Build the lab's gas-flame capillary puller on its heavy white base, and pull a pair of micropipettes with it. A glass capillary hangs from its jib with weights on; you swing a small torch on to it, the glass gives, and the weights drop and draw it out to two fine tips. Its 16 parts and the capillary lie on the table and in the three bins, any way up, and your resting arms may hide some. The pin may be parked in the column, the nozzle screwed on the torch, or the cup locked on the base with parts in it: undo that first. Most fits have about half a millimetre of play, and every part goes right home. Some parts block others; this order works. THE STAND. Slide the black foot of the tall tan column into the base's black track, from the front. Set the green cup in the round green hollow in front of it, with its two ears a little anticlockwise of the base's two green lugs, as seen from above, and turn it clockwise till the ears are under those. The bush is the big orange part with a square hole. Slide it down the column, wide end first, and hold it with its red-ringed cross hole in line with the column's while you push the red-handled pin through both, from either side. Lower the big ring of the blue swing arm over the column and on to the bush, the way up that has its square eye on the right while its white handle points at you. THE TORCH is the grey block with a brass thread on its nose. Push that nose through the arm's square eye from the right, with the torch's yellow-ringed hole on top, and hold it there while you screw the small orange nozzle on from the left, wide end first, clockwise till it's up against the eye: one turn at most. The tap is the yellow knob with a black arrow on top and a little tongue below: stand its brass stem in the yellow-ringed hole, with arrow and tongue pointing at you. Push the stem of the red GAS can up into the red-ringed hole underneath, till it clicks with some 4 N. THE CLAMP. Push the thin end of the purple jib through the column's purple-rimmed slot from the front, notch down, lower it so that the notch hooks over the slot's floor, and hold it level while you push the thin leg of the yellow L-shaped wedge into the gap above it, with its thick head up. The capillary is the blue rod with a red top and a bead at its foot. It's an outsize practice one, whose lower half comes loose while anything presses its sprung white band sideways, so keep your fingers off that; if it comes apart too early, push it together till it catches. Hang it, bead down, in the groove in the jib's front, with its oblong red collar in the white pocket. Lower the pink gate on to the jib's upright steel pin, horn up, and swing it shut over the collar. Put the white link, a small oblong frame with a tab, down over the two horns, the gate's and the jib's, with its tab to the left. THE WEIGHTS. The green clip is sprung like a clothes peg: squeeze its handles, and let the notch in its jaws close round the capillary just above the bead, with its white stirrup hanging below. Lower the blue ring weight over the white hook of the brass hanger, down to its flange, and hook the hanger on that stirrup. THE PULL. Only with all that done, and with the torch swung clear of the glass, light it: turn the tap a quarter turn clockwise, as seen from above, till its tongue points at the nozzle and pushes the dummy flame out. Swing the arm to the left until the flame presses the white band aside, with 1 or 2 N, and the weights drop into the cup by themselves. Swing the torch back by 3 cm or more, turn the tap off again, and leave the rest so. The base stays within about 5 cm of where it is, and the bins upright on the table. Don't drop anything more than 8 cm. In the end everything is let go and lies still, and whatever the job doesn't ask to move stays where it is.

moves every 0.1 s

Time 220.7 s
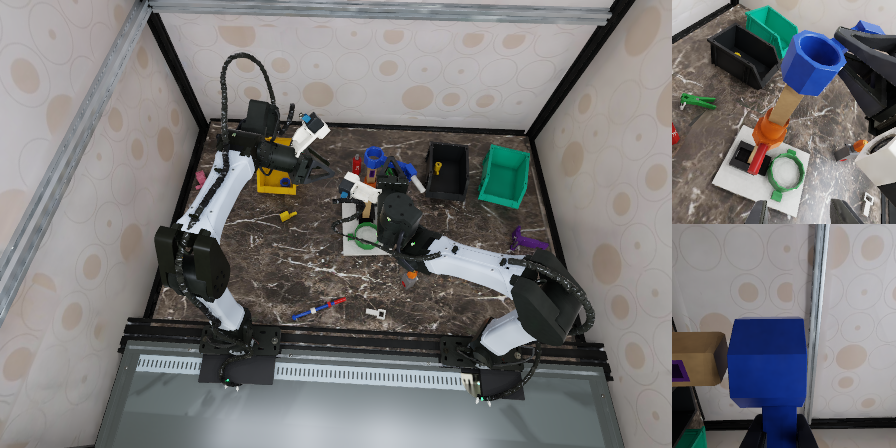C562 R526672377507499600500400499016 L493675373586550510530466411037

R498513502502497504490
R499522502502498504490
R499526501501498502490
R498515500502498502490
